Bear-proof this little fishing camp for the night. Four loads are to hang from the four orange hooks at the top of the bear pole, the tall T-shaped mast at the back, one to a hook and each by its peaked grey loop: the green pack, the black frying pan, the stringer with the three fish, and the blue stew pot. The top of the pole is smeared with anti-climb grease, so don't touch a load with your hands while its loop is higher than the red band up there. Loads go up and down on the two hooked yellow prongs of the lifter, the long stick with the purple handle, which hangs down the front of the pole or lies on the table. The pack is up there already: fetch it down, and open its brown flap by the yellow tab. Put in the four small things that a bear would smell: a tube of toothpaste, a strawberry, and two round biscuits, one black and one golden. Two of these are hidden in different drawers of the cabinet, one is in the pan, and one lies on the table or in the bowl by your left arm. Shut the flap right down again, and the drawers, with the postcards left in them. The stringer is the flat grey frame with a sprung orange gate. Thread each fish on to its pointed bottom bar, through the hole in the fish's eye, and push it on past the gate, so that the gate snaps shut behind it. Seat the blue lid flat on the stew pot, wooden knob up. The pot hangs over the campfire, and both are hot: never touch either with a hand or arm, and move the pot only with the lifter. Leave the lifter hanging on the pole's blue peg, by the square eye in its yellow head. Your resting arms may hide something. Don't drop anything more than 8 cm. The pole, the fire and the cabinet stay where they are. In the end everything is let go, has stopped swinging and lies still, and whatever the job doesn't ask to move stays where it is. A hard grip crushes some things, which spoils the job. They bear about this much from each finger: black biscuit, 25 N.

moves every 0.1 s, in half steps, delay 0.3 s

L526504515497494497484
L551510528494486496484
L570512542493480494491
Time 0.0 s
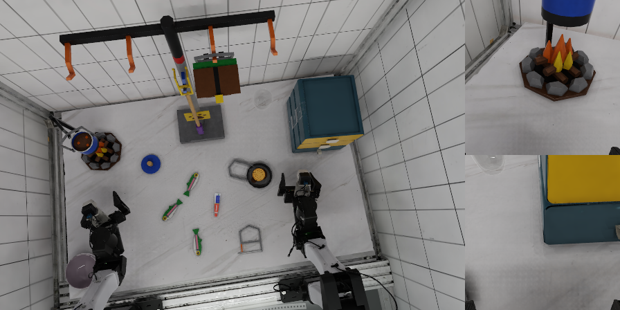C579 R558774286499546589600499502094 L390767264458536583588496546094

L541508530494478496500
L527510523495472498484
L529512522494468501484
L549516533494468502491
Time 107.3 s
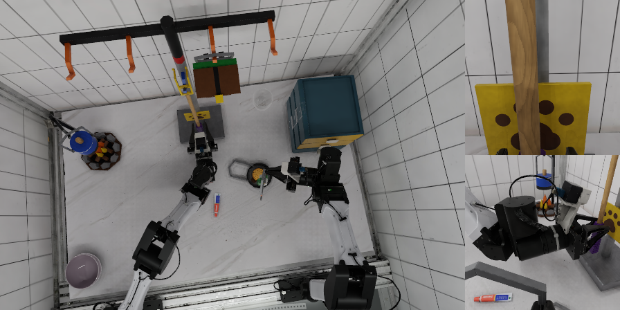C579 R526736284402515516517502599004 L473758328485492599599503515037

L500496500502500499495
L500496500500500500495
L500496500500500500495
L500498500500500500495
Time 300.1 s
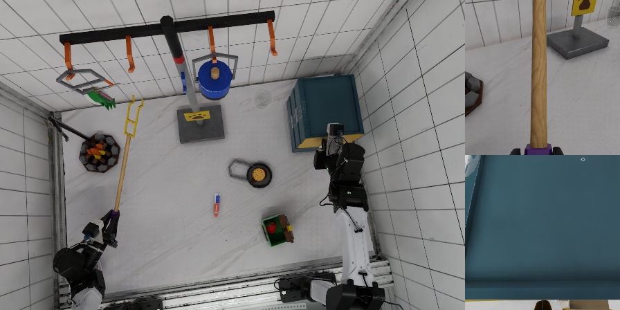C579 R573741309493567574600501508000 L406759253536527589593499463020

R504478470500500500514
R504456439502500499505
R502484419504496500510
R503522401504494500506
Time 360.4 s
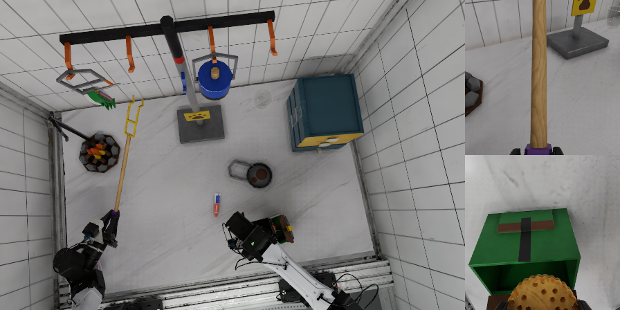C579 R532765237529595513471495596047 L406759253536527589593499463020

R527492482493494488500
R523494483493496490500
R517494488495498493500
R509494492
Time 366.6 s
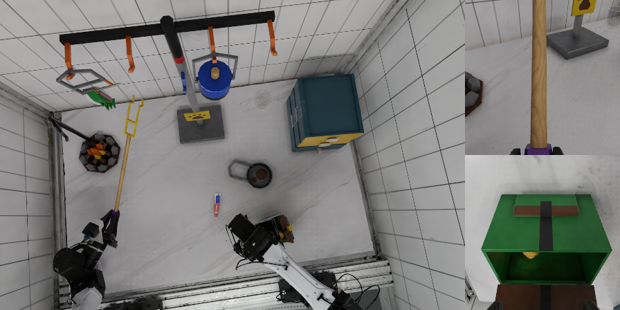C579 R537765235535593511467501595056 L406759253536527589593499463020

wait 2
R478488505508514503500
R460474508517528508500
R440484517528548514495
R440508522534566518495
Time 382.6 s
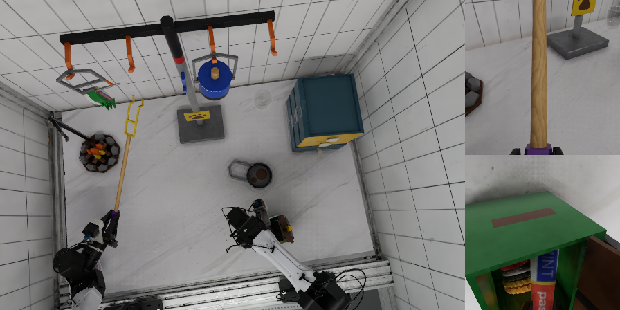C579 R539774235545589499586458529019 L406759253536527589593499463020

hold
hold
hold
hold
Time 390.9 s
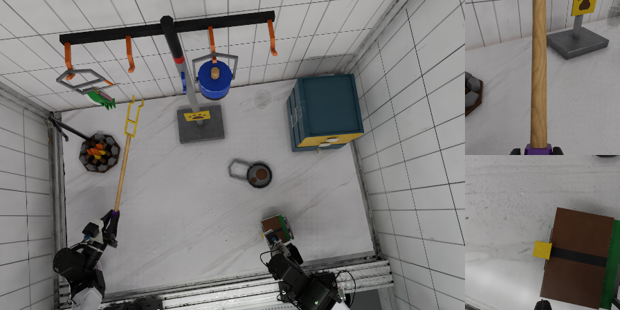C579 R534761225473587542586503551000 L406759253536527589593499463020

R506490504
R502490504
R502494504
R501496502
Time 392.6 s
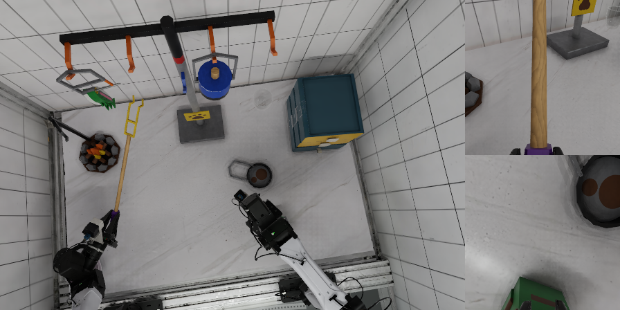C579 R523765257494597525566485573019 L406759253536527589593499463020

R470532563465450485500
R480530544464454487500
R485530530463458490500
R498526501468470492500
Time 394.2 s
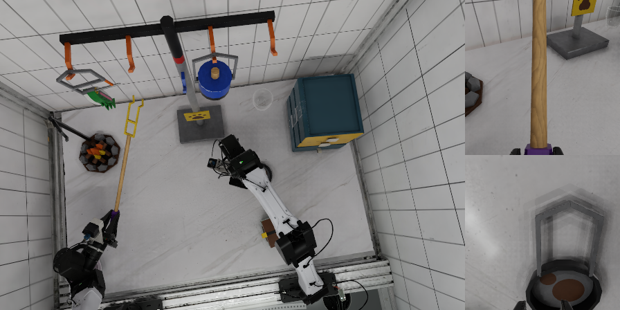C579 R510771284501600499527500596025 L406759253536527589593499463020

hold
R497526499
R494548501
R492548501
R485542511508500503500
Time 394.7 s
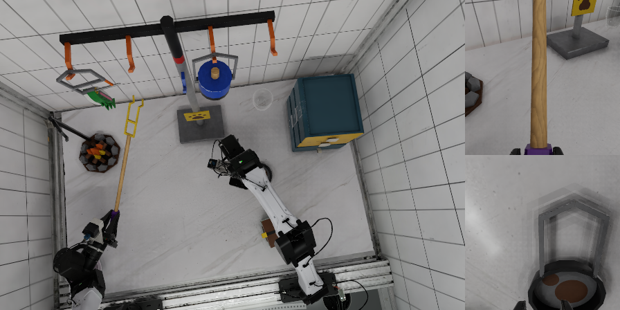C579 R510772284501600498527502596025 L406759253536527589593499463020

R483538516509500505500
R483536516508500503500
R482530514508500503500
R484524513508500503500
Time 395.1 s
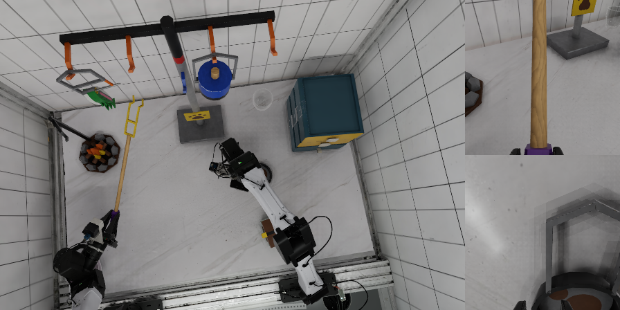C579 R511780282503600495527504596025 L406759253536527589593499463020

R486522508505502502500
R486520508505502502500
R486522508
R487524506
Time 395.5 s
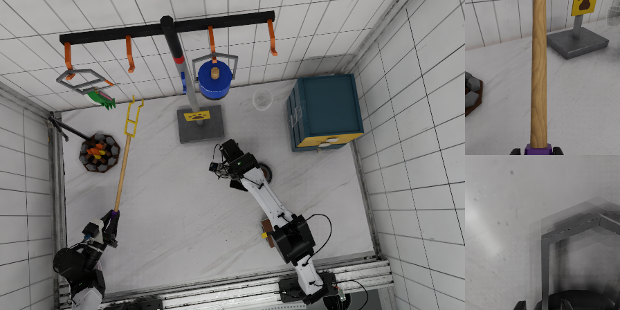C579 R511784283502600497527503596025 L406759253536527589593499463020

R487524506
R489516505
R489510505
R489506505
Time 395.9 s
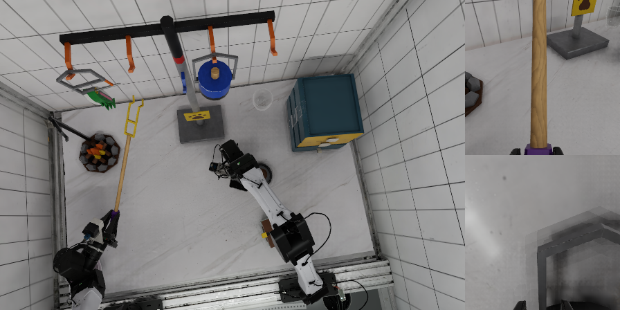C579 R510787283502600497527502596025 L406759253536527589593499463020

R489504505
R488504503
R490502502
R492502501
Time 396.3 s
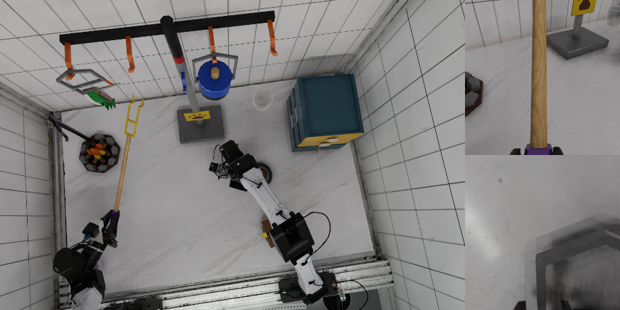C579 R510788283502600497527502596025 L406759253536527589593499463020

R496502502
hold
hold
hold
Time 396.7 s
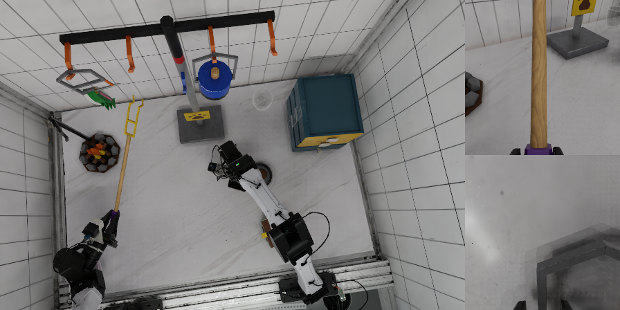C579 R509788283501600499528501596025 L406759253536527589593499463020

hold
R501498502502498499475
R501498502502498499475
R501498502500498500491
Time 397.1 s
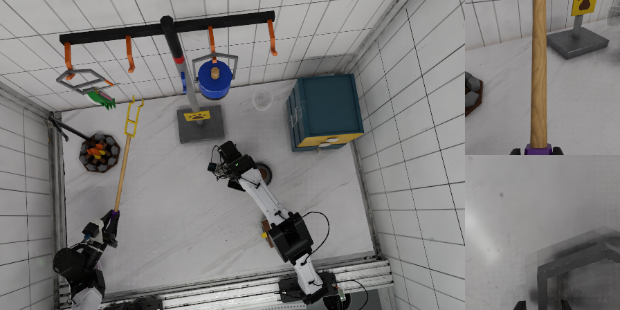C579 R509789283501600498528501596025 L406759253536527589593499463020

hold
hold
hold
hold
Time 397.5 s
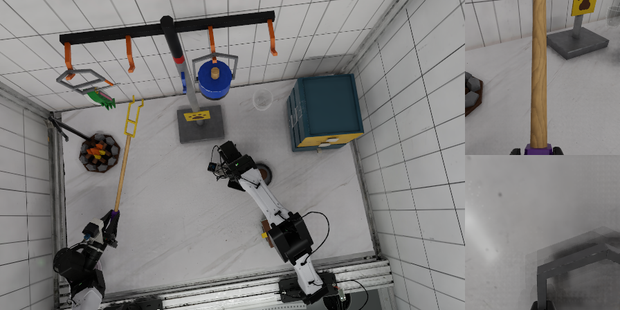C579 R509789283501600499528501596004 L406759253536527589593499463020

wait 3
R500452500
R500408500
R503380501498500510497 L509510481498514501490
R507376495495502518497 L519522459496526502490
R516396482485500535496 L531528445496536502490
R524404479480500550497 L541530439496542502490
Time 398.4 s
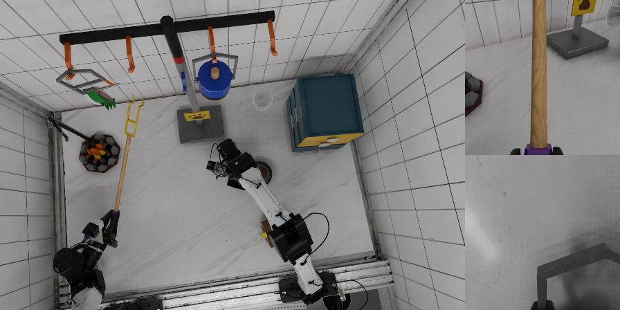C579 R508782285500600500527500596004 L406759253536527589593499463020

R522406480482500564497 L552524445496546502490
R515406478485498572497 L556516452496546502490
R500412474491494576496 L555508470496548502490
R489414479496492578496 L555510481494550501490
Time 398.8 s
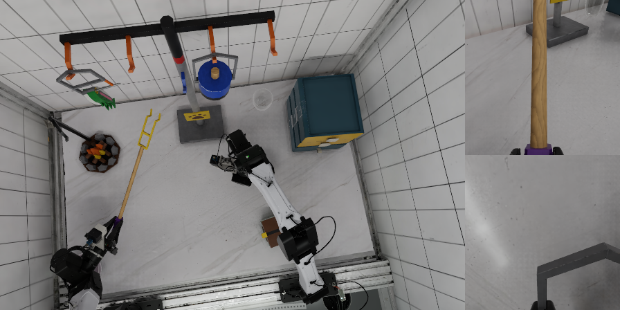C579 R510771286486599493527511596004 L409763246547530583587499451020

R483414486508490579496 L551514498491550499490
R480410493516488582496 L551512507489552500490
R482404499525488583496 L541510515487550501490
R483398505533490582496 L532508519487548501490
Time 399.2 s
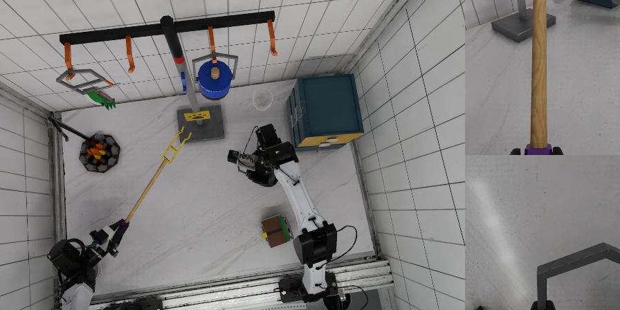C579 R515763284456589486523526594004 L414764245562534571575502434020

R483400507538490577496 L520512517486546502490
R485400506541490574496 L517518514482546503490
R487404506539490566496 L510520513481546506490
R493410503539492560496 L508522509479548507490
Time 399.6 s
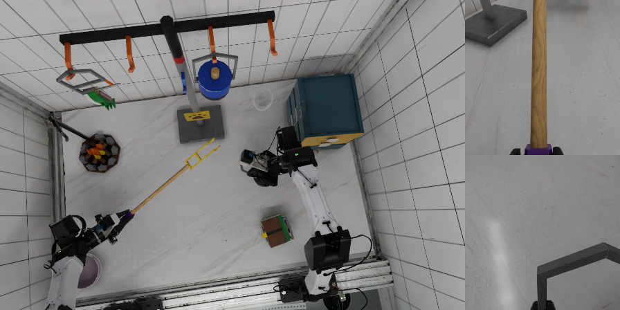C579 R515756283429570489512527596004 L417766253575539554557505418020

R496414502536492554496 L512516488479534502490
R501416497535494552496 L519510468481522495490
R499426498530496539496 L524502455479512492490
R498438494523496529496 L522500465483506490490
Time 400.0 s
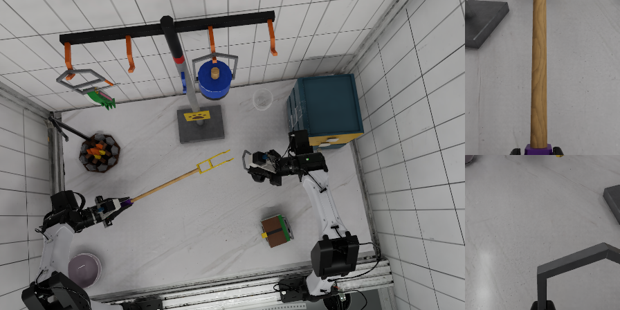C579 R515749285413550495504516599004 L415768262581546537538508408020

R496446495518496521496 L517500473483504492490
R497454493513496516496 L516500476485504491490
R498458490510498513496 L515500478485502491490
R499460492509498511496 L511500484488502492490
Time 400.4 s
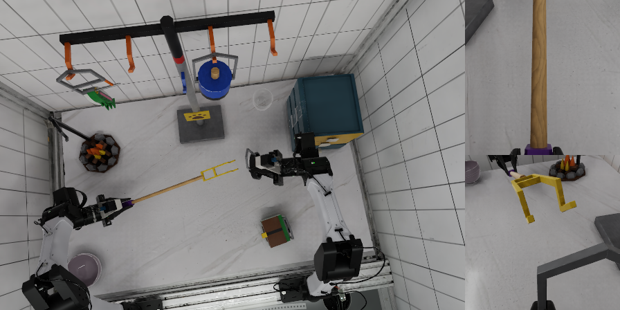C579 R515744285407538498501508600004 L416769260582548531532506405020

R501466491507498510496 L507500491491500493490
R500476496505500507496 L504498494494500496490
R501492497
L499496503
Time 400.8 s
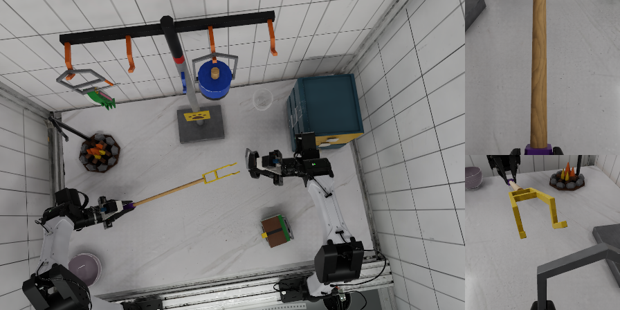C579 R515741285406534498500504600004 L417769258584548527531501405020

R500504500 L500496504
R501504502 L500498504
R500504500
hold
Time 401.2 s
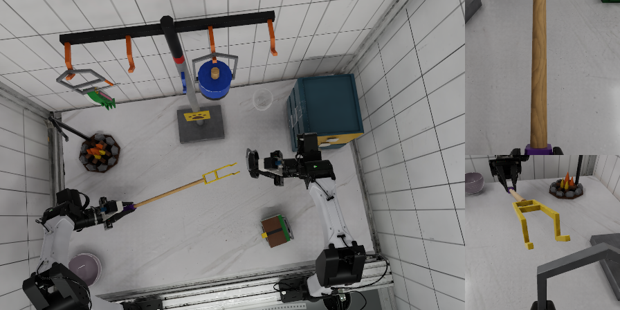C579 R515739284405531499499501600004 L417769257584547526530498405020

hold
hold
hold
hold
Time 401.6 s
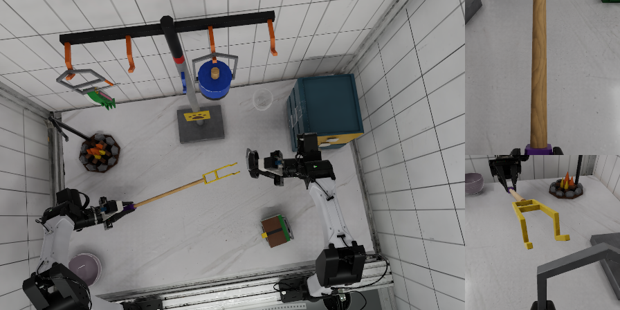C579 R515739284405531499499502600004 L418769257584547526530498405020

R496496485500500496496
R488490468501502493496
R476488465501502493496
R461488471504500494496
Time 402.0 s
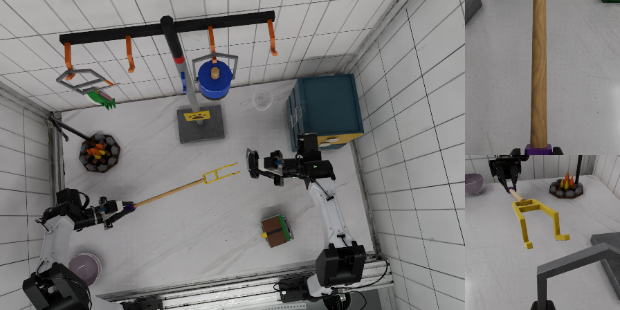C579 R515739284405531499500502600004 L418769257584547526530499405020

R452494486505500496496
R456506495
R465508500
R478502505503504497496
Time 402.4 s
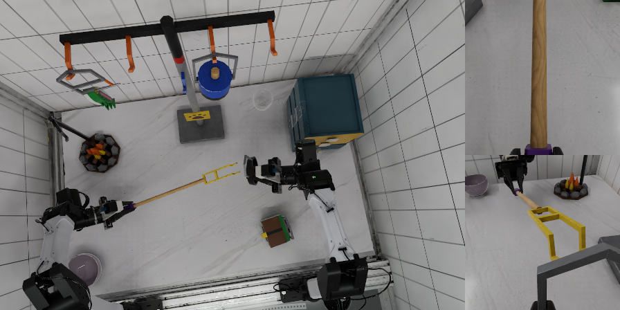C579 R512736278405532499500502600004 L417769258584547526530499405020

R486498508506504498496
R493498509506502498496
R492506506506502498496
R491514504505500496496
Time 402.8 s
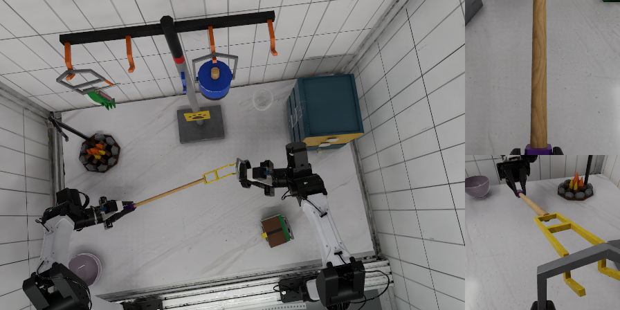C579 R507737277406533499500504600004 L417769258584547526530499405020

R491518504505500496496
R490518502505500496496
R488522503
R488522503
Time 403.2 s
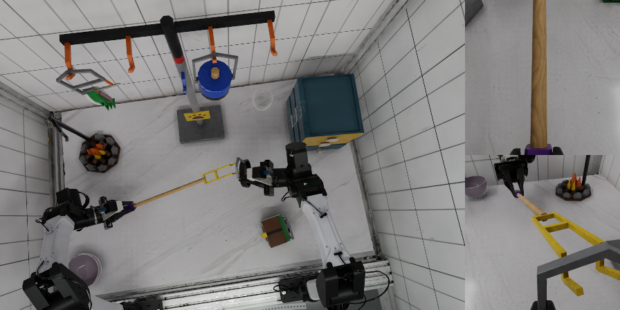C579 R507738277406533500501504600004 L417769258584547527531499405020

R489516505
R492510506
R493508505
R493508505
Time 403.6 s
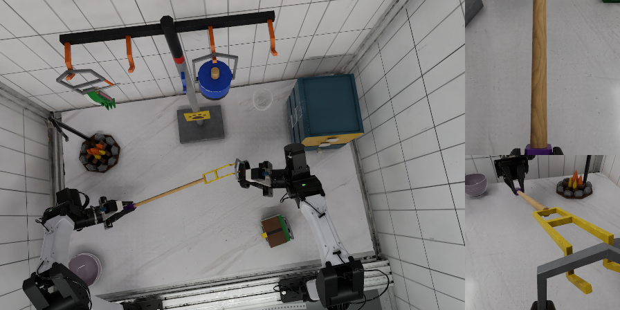C579 R507740276406533499501503600004 L417769258584547527531499405020

R493508505
R493508505
R495508504
R497508503
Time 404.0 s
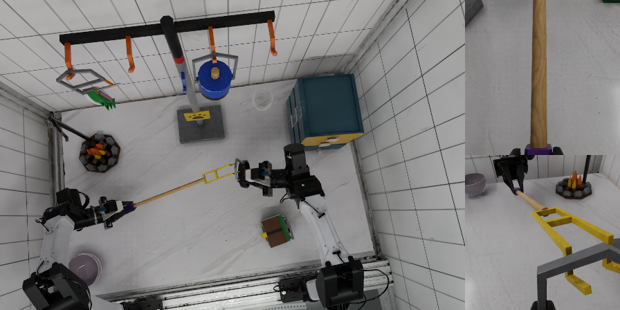C579 R506740277406533500501503600004 L417769258584547527531499405020

R499506503
R499506503
R498504501
R498504501
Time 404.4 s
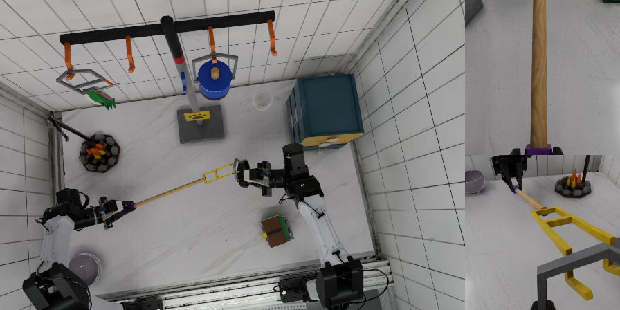C579 R506741277406534500501501600004 L417769258584547527531499405020

R500504500
R500504500
R500504500
hold
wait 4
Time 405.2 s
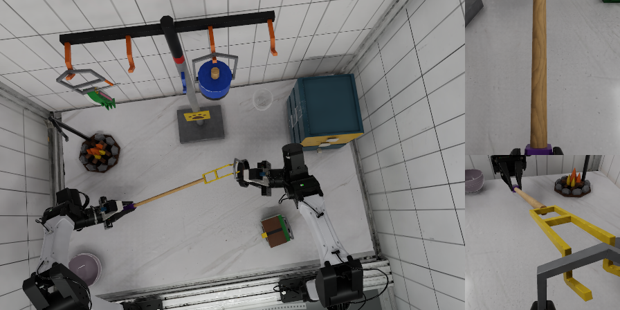C579 R506741277406535500501501600004 L417769258584547527531499405020

R498508501498500501496
R496516502496498500496
R496514500
R497510499
R498502496498500501514
R498500496498500501513
R498500496498500501511
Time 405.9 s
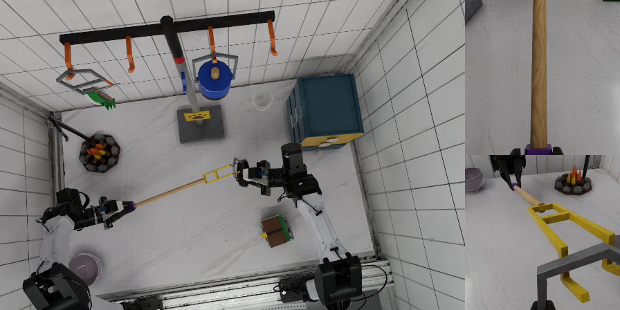C579 R505743278406535500501502600004 L417769258584548526530499405020

hold
hold
hold
R519492498500504500500
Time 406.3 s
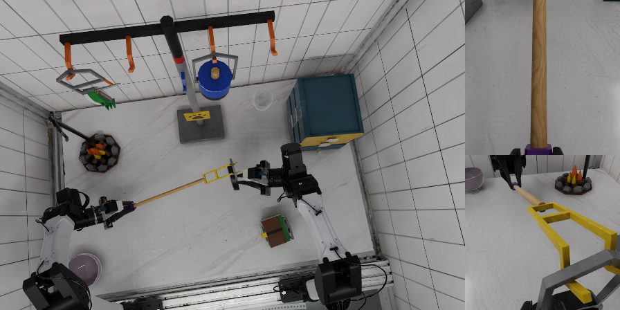C579 R505743278406535500501502600016 L417769258584548526530499405020

R537482499503510501500
R569464499507520501500
R595440498513528501500
R612450482507540491500
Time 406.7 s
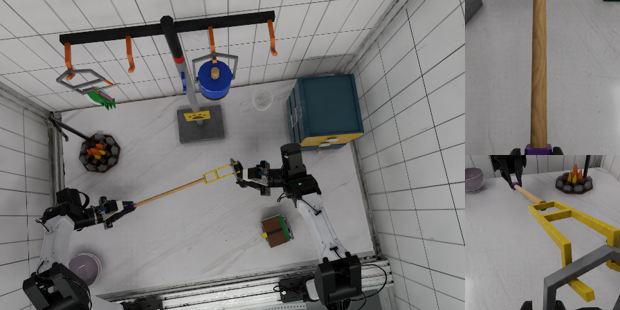C579 R505744277406535500501504600017 L417769258584548526531499405020

R615478464493550479500
R619508449478560470500
R627520452471568467500
R636522457468576466500
